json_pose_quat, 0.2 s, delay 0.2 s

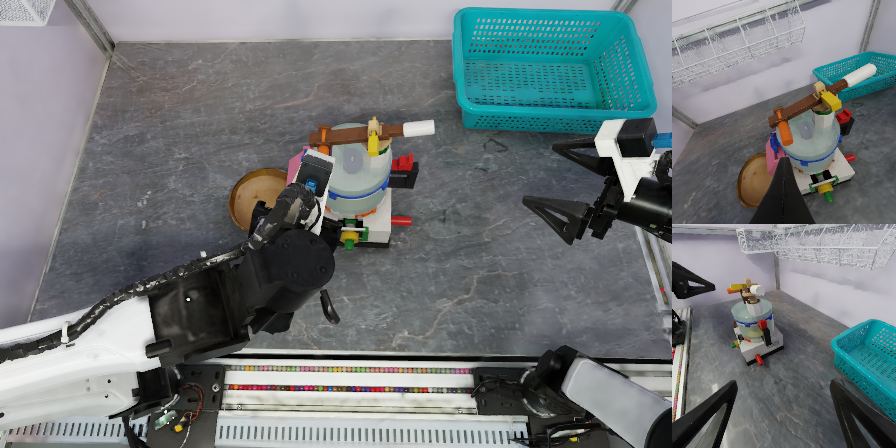R 270 -271 222, 53 79 -30, 83 -56 -1, 94. L 243 47 242, 93 -20 -30, -27 -93 -23, 0. Camera 5 -2 693, 38 3 -92, 1 -100 -3
{"right": {"position": [0.270, -0.271, 0.222], "rotation": [0.279, -0.714, -0.377, -0.520], "gripper": 0.094}, "left": {"position": [0.243, 0.047, 0.242], "rotation": [0.012, -0.785, 0.182, -0.591], "gripper": 0.000}}

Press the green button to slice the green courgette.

{"right": {"rotation": [0.280, -0.714, -0.377, -0.519], "gripper": 0.095}, "left": {"position": [0.254, 0.036, 0.232], "rotation": [-0.066, -0.796, 0.135, -0.586]}}
